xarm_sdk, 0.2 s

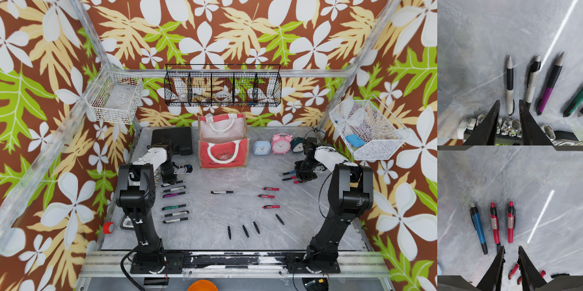R 361 -344 47, 1 0 -100, -98 -21 -1, 23. L 358 300 33, -1 1 -100, -97 -24 1, 27. Camera -105 63 901, 62 0 -78, 0 -100 0
right.set_servo_cartesian([360.7, -344.3, 46.9, -179.3, -0.1, -77.6])
right.set_gripper_position(208)
left.set_servo_cartesian([358.3, 299.9, 33.4, 179.4, 0.5, -76.3])
left.set_gripper_position(240)

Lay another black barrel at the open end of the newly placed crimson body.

right.set_servo_cartesian([321.8, -306.0, 72.1, -180.4, 0.3, -59.8])
right.set_gripper_position(213)
left.set_servo_cartesian([358.3, 299.9, 33.4, 179.5, 0.5, -76.2])
left.set_gripper_position(251)
